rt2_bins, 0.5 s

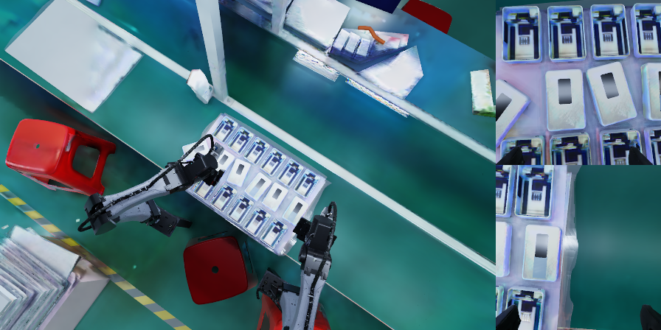R 261 -266 175, 45 -1 -89, 0 -100 1, 92. L 284 164 154, 53 -12 -84, -16 -99 5, 79. Camera 113 -71 1317, 20 11 -97, 49 -87 0

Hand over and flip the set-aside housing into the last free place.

0 128 128 128 128 128 128 1 126 128 131 129 128 128 39
